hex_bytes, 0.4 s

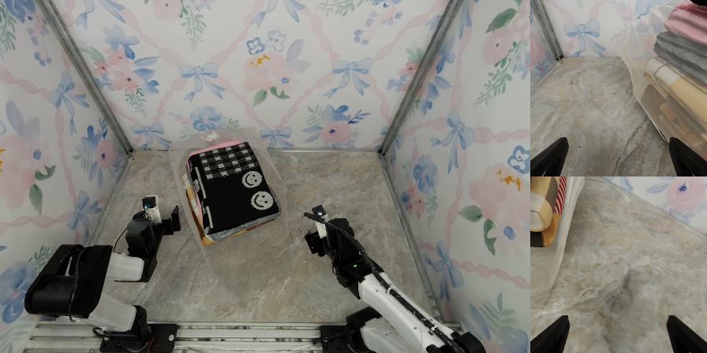R 187 760 408, -6 56 82, 90 -32 29, 86. L -354 786 488, -7 28 96, 100 2 7, 92. Camera 881, 0 78 63, 100 0 0

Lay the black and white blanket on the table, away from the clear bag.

8B46E866B8737A45CF1B7800800800800800800003
